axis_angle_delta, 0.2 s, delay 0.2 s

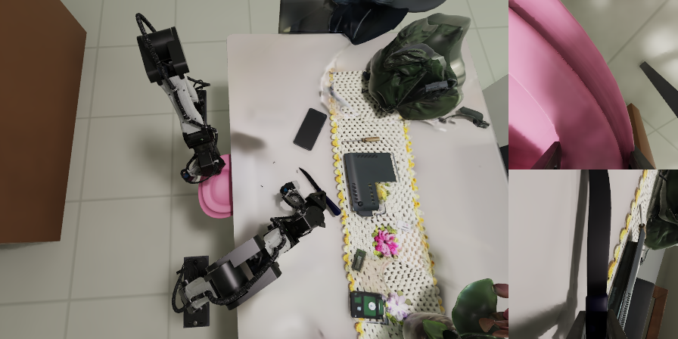R 437 -30 27, 65 60 -48, 33 35 88, 17. L 55 111 -52, 6 -18 -98, -64 75 -18, 51. Camera 197 -149 897, 2 25 -97, 100 -6 0

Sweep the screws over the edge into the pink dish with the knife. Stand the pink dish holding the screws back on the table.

right position: -4.5 -2.4 -1.3; rotation: -0.96 0.27 -0.04 2.4; gripper: 0.0
left position: 0.0 0.0 0.0; rotation: -0.35 -0.11 -0.93 0.1; gripper: 1.3
